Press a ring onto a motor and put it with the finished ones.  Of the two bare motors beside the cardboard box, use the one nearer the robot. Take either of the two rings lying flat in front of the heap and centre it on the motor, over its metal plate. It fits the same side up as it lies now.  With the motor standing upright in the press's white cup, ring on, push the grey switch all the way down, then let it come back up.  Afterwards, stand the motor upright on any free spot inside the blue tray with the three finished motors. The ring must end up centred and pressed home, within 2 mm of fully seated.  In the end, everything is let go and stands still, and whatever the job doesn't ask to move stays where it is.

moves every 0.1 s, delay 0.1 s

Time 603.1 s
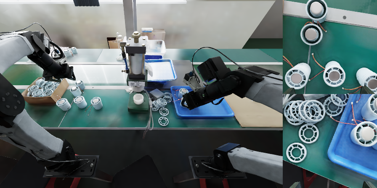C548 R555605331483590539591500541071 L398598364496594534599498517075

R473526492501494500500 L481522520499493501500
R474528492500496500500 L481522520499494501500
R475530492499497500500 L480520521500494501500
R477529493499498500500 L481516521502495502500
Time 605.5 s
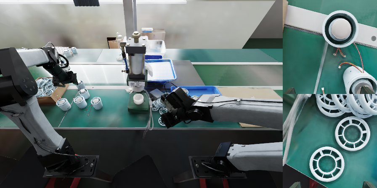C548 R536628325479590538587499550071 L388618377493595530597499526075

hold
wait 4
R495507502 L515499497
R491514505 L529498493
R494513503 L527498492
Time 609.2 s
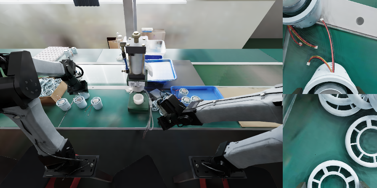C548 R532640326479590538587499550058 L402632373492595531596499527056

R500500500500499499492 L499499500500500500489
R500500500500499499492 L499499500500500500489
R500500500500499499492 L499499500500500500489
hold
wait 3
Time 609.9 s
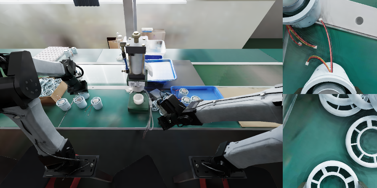C548 R532640326479590538586499550056 L402632373492595531596499526054

R500496500 L499485500
R500492499 L499471500
R499490500 L499456503
R498487502 L498443511506499502490
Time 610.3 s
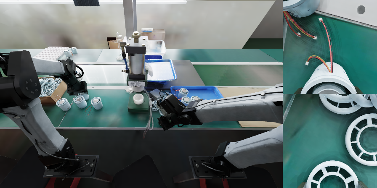C548 R532640326480591537586498551056 L403632370494597524597500526054

R496485502502501503490 L497434515509499502490
R494481503503501504490 L506435508510500502490
R492478504504501504490 L516441500510499502490
R489475506504501505490 L521449495508499502490
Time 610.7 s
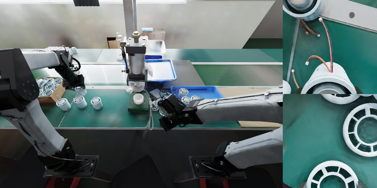C548 R535640324484593534586497551056 L404619370494597524597500525054

R485470508505501506490 L527461491508498502490
R484467508506501507490 L528471487508497502490
R484465508506502507490 L531480479506496501490
R483465507506502507490 L532487476504495501490
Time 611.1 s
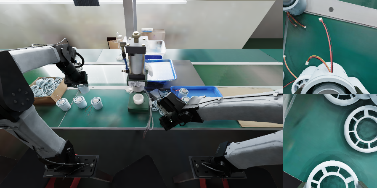C548 R534635323484593533585496552056 L416610365494596528598500522054

R482465506505502508490 L532490475504495501490
R482466505505502508490 L532490475504494501490
R481467505505502508490 L531489475504494501490
R479468504505501507490 L530489476504493501490
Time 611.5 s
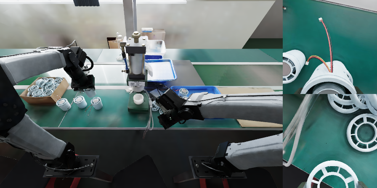C548 R531630323484593533585496553056 L429610357494596528598500520054

R479469503505501507490 L530491474504493501490
R477471502505500507490 L529492474504493501490
R477474501504500507490 L529492474504493501490
R476476501504500507490 L528492475504492500490
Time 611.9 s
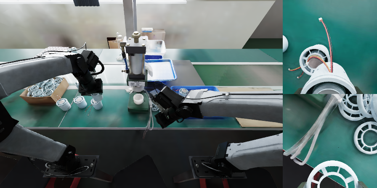C548 R527625322482592534583496555056 L440610349493596528598501520054

R476479500503500506490 L529493475504492500490
R476482499503499505490 L528493476504492500490
R477484498502499505490 L528494476505492500490
R482485500502500505490 L526501477505492500490
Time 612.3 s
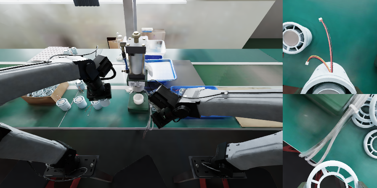C548 R521622320480592534581496559056 L454610340493596527598502519054

R487486503502502505490 L525507478505492500490
R491488504502502505490 L523512480504491500490
R491488503502502505490 L517520487505491499490
R492489503502502505490 L510528494505492499490
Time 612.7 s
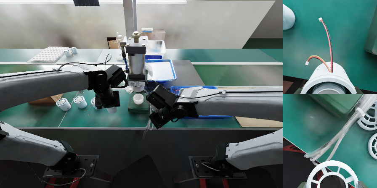C548 R520622320479592534580496559056 L462614332493596528598502520054

R491488503502502505490 L503532496503493501490
R493490503502502505490 L501526497502494502490
R495492503502502504490 L500520499503495502490
R497494502502501503490 L498517501503496501490
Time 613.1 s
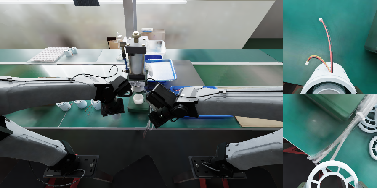C548 R518620320478591534582498558056 L466624330492595529597501523054

R498495501 L497515502503496501490
R498495501 L496513502502496502490
R499496500 L497509503502497502490
L497508503503497501490
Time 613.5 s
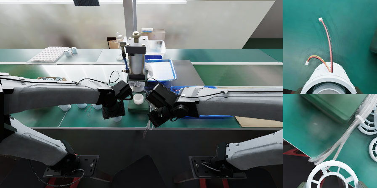C548 R518619321476590536582499557056 L465629330491595528597502524054

L497507503503497501490
L496508502503497501490
L497508503503497501490
L497507502503497501490
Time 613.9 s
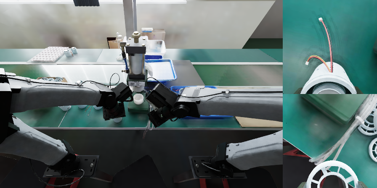C548 R517619321476590536582499557056 L465631330492595529597501524054

L497504502502497502490
L497501502502497502490
L497500503502497501490
L497500503502497501490
L497500503502497501490
L497501503502497501490
L497501503502498501490
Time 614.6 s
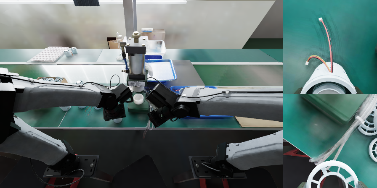C548 R517619320476590536582499557056 L465633330492595529597501524054

L497501502502498502490
L497501502
L497500502
L497500502
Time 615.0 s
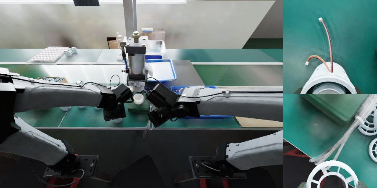C548 R517619320476590536582499557056 L465633330491595530597501526054

L497500502
L498500502501500501522
L498500502501500501522
L499500500500501501515
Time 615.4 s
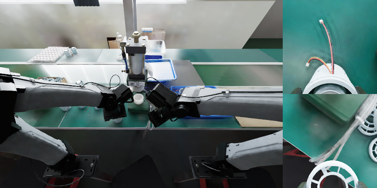C548 R517619320476590536582499557056 L465633331489594532596502527074

L501500498
L502500497
L502500497
L503485498
L502470498
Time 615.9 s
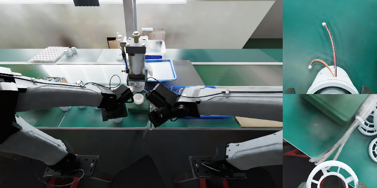C548 R517619320476590536582499557056 L464633330488594531596504527075

L505455501500501497500
L512456507504501493500
L508455508505501493500
L501454505503502495500
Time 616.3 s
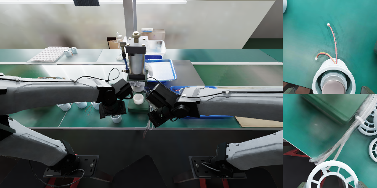C548 R517619320476590536582499557056 L463623329486595530596505527075

L498448505503502495500
L501457507504502494500
R488500501 L491465507504504495500
R475499501 L478471505502506496500
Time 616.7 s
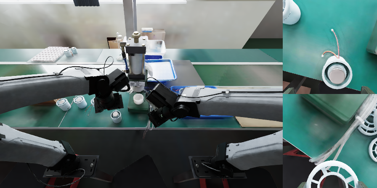C548 R517619320476590536582499558056 L460612330488594531596504526075

R464498502500500501490 L469468504502507497500
R473501503 L479474502502508497500
R474502503 L479478502502509497500
R470501504500503501490 L474480502502510497500
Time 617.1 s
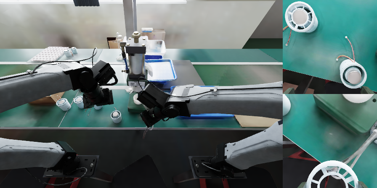C548 R507617320474589536580500559056 L450606332489594533597503524075

R463502504 L466478501502510498500
R473504503 L476483498501510499500
R473504505500503500490 L476486497500512499500
R471504506 L473485498501512498500
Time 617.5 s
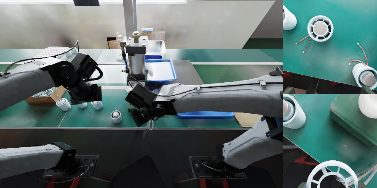C548 R497616321472588537581501559056 L439601333491593535598502521075

R465504507 L466482498502512498500
R475506505 L479484498502512498500
R479508506 L480484499502513498500
R479508508499502499490 L477481501503513498500
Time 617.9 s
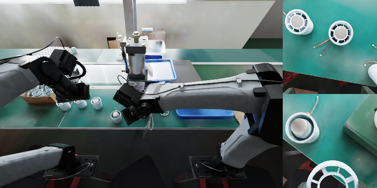C548 R487616322471588538581501559056 L428599332492593535598502518075

R474509509 L470475503504513498500
R481510507 L481475504506513498500
R482510507498501497490 L481475505506514498500
R482510508498502497490 L479477505505514498500
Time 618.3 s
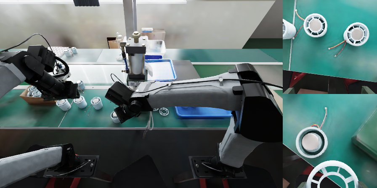C548 R480616324470587538581502559056 L416596332493593535599502513075

R480511509 L477476507505513498500
R483512508499501498490 L482480507505513498500
R490512505499501497490 L491483506505512498500
R490512506499501497490 L500486506505510498500
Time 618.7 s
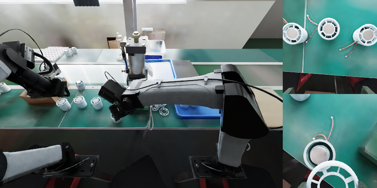C548 R474616327470587539581502558056 L407592332496593536600501508075

R488512506499501497490 L505487506505508498500
R488513507498501497490 L506488505504505497500
R490514505498501496490 L505488505504504497500
R492513505498501497490 L504488505504503498500
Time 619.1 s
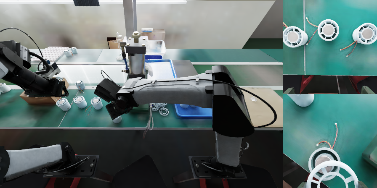C548 R470616329470587539581502558056 L406592333498593537600501502075

R492512505499501497490 L504489504504503498500
R493513505499501497490 L504491503503502498500
R492514505498501497490 L503495502
R495514504498501497490 L502497501
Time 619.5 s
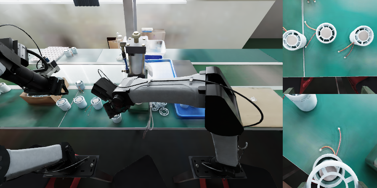C548 R467616330470587539581502558056 L407589334500592540600499500075

R498514502498501497490
R500513501498501497490
R500513501498501497490
R500513501498501497490
R500513501498501497490
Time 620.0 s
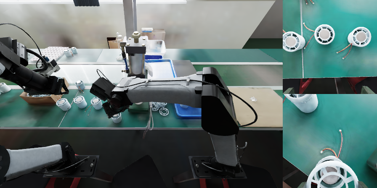C548 R466616330470587539581502558056 L407589334501592540600499500075

R501512501498501497490
R501507501
R500502501
hold
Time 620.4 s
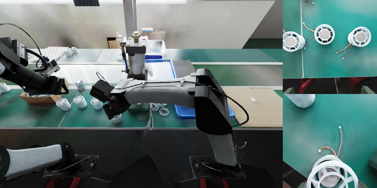C548 R466619330473589538582501558056 L408589334501592540600499500075

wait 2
R498503499499499501490
R496507497497498501490
R496509496497498500490
R496511497
R497510498
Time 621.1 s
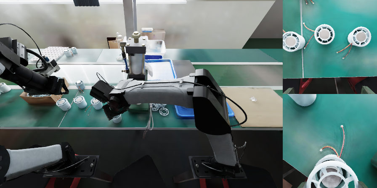C548 R466621330473589536581501558056 L408589334501592540600499500075

R497509499499499500490
R499510499
R499512499499499498490
R500513498
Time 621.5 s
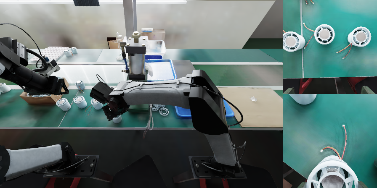C548 R465623330473590535581502558056 L408589334501592540600499500075

R500512498
R500510499499499499490
R501510499499499498490
R501512499
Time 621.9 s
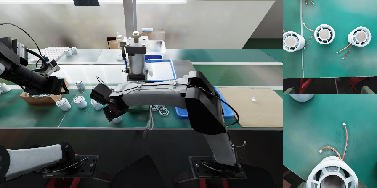C548 R465625330474590535581501558056 L408589334501592540600499500075

R500511499
R500508499
R500507499
R501507499
R501507499
R501507499
R501507499
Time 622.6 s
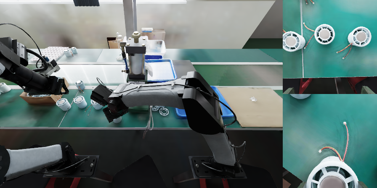C548 R465626330474590535581501558056 L407589334501592540600499500075

R502507499
R502507498
R502507498
R503506498
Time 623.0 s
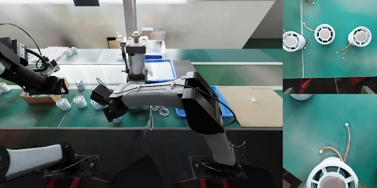C548 R465627330474590535581501558056 L407589334501592540600499500075

R503505499
R503502499
R503502499
R503502498499500499533
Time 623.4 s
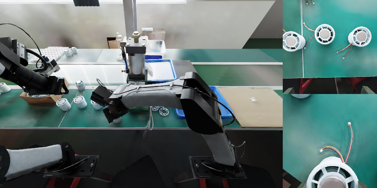C548 R465628330474590535581501559056 L407589334501592540600499500075

R503502498499500499533
R501499499499500499520
R499496500
R498496501
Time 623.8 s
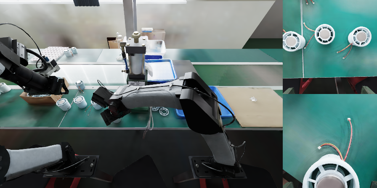C548 R466629329476591533581500559088 L407589334501592540600499500075

R496495502
R496495502
R496495502507502505500
R496496502514505508500
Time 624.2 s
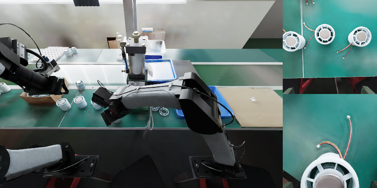C548 R465629329475591534581500559088 L407589334501592540600499500075

R503499501518507507500
R508495498520508506500
R507484501523510509500
R508479505524511510500
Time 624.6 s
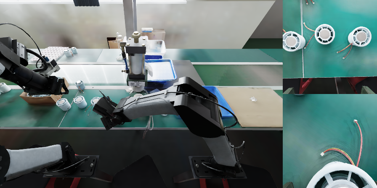C548 R463635329470582548582498557088 L407589334501592540600499500075

R510480505524512510500
R511483505524512509500
R512484504524512509500
R512485504524512509500
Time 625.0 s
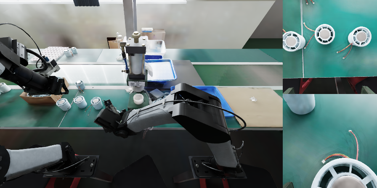C548 R462633329463562569587497549088 L407589334501592540600499500075

R514490504523512507500
R516497503523512504500
R518506502523512501500
R519512501522511499500
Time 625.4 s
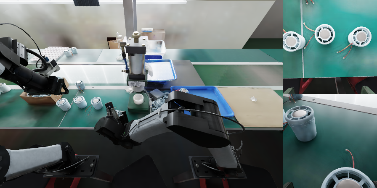C548 R460628330461540583591502541088 L407589334501592540600499500075

R519512500522511498500
R518510500521511498500
R519511499521512497500
R518512498520512496500
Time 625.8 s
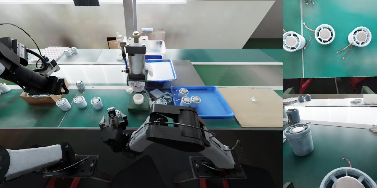C548 R461629331465514593594507534088 L407589334501592540600499500075

R515513498514510491500
R509508498507507488500
R505499499503504492500
R504497499501503497500
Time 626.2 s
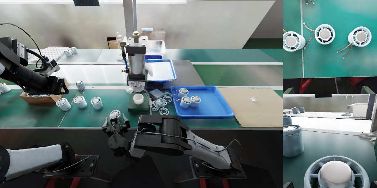C548 R464632331472502596596499528088 L407589334501592540600499500075

R502497498
R502497498
R501497498
R500497498
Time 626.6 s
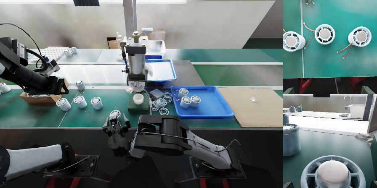C548 R465632331474502597597497526088 L407589334501592540600499500075

R500497499
R499497500
R499497500
R499497500
R499497500
R499497500
R499497500
R499497500
R499497500
R499497500
R499497500
R499497500
R499497500
R499497500
R500497500
R499497500
R499498500
R500498500
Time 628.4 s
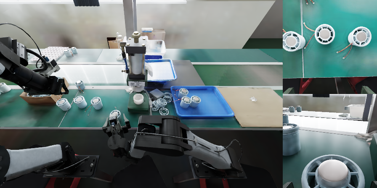C548 R465632330475502597597496525088 L407589334501592540600499500075

hold
hold
hold
hold
